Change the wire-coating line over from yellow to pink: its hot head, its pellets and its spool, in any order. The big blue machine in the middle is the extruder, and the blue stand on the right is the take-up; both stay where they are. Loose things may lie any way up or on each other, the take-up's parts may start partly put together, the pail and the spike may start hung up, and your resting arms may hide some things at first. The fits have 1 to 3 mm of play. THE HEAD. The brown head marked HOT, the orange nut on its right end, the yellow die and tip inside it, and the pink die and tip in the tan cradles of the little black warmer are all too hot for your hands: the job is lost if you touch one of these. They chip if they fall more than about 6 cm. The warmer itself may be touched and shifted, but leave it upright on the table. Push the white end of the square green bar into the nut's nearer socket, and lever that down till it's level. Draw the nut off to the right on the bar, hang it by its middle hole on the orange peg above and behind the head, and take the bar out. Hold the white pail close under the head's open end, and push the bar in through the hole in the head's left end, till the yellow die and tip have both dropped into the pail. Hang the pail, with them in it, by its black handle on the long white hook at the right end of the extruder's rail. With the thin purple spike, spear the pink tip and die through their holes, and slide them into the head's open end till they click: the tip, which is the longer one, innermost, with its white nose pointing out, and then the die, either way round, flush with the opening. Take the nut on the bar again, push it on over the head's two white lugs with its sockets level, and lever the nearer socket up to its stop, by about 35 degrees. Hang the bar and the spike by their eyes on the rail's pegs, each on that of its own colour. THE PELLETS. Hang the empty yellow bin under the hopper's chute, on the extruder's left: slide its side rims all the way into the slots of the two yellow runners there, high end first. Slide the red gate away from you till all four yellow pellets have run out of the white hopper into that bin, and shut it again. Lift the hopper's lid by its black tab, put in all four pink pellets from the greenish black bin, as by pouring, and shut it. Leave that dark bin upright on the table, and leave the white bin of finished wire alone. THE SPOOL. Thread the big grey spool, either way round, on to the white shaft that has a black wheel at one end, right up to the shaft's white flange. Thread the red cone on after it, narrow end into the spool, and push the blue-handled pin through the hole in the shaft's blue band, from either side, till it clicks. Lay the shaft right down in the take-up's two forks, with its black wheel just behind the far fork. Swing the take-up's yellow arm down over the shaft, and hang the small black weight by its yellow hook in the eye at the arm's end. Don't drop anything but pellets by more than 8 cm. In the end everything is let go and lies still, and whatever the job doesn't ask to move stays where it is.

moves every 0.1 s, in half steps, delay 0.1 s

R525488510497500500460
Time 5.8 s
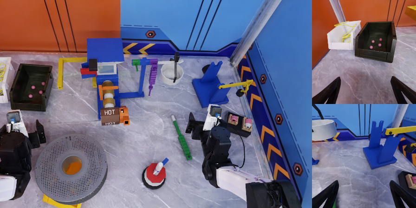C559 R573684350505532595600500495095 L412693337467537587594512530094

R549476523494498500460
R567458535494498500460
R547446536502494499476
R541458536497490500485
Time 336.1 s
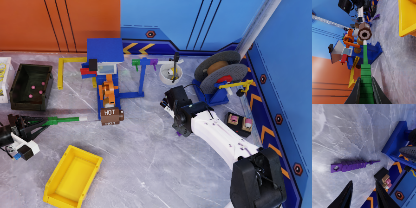C559 R562689345537583540557445561043 L439678333586513549505594465020

R491500502512512508500
R491500502511508506500
R491500502510504505500
R493500501508502503500
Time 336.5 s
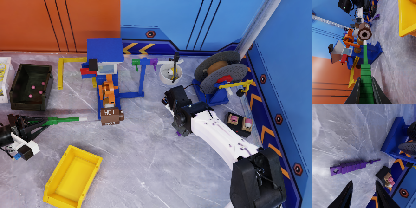C559 R562689345538583541561444557043 L439678333586513549505594465020

R493500501507502502500
R497494503505502503500
R498492504
R500494503
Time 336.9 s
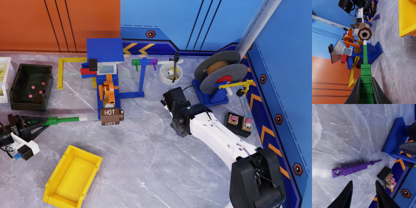C559 R561690345537583542562444555043 L439678333586513549505594465020

R500494500
hold
hold
hold
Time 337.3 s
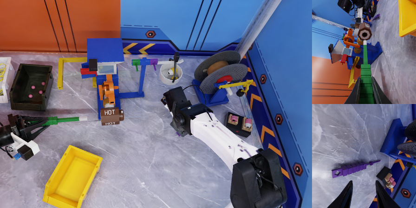C559 R561689345537582543562444554043 L439678333586513549505594465020

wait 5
R502504499505510503500
R503504497514522507500
R503504500519532510500
R501502504523538514500
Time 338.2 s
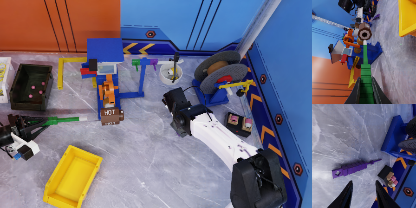C559 R562690344538582542567444548043 L439678333586513549505594465020

R498498510527542516500
R499502508527544516500
R498504507527544516500
R498508507526544515500
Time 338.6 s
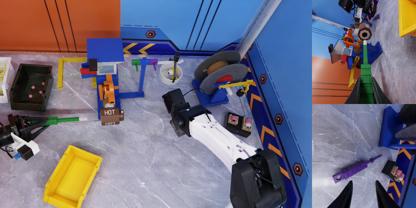C559 R562690345540580544579445527043 L439678333586513549505594465020

R499512508524544516500
R499516508523544514500
R501516510522546513500
R499516511522546513500
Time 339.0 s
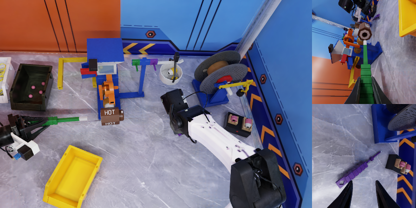C559 R562690345543579544587451504043 L439678333586513549505594465020

R498506513523546514500
R497496515526544515500
R497492515527544513500
R498498513526544512500
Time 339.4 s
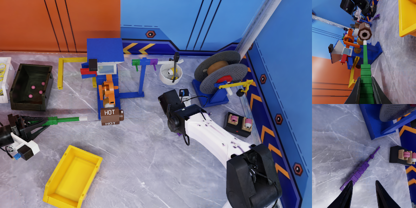C559 R562690345546578543589459480043 L439678333586513549505594465020

R499504511525546513500
R501506510525546513500
R499508508525546513500
R501510507526546512500
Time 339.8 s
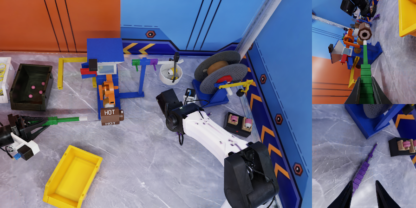C559 R562691345548577541585470457043 L439678333586513549505594465020

R500512506525546510500
R503514503525546510500
R503514503526546512500
R506516500526544512500
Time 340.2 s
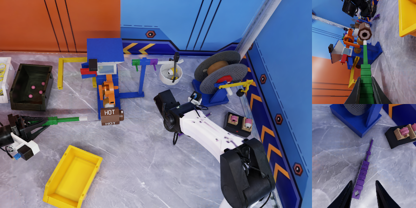C559 R562693345551576539575482436043 L439678333586513549505594465020

R504512502519534507500
R506516500518532506500
R506522498518532506500
R507522496514528504500
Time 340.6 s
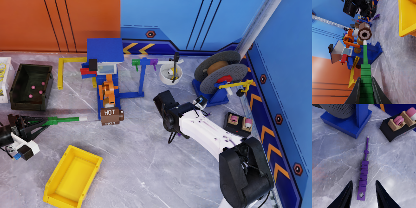C559 R563693345552576539564496423043 L439678333586513549505594465020

R506520498508520501500
R506518498502512496500
R506518498499506493500
R506518498498502491500
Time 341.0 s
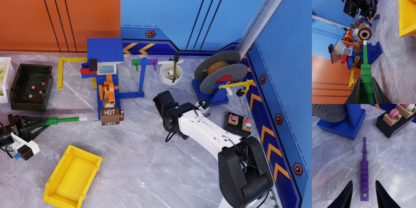C559 R563694344553576538557502418043 L439678333586513549505594465020

R506516498498500491500
R505514496496500493500
R503508497498500494500
hold
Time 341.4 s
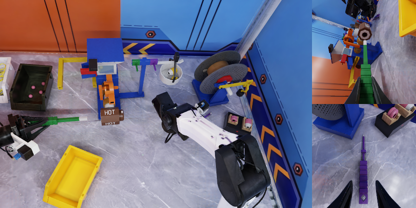C559 R563696344555575537557499418043 L439678333586513549505594465020

hold
hold
hold
hold
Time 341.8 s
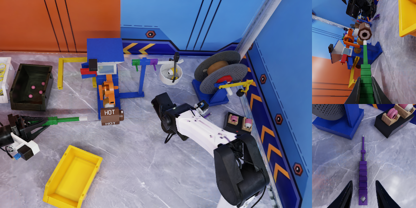C559 R563696345555574537557499418043 L439678333586513549505594465020

R509514511500500503500
R517526517501500504500
R520532520
R522536516
R513532515
R509530513500498506500
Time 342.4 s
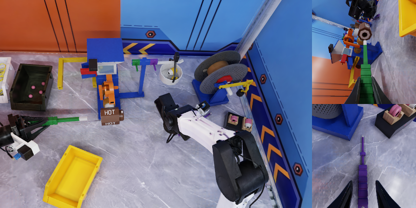C559 R566701346556574537556499417043 L439678333586513549505594465020

R506522510500498506500
R507520508
R507520508
R507524508
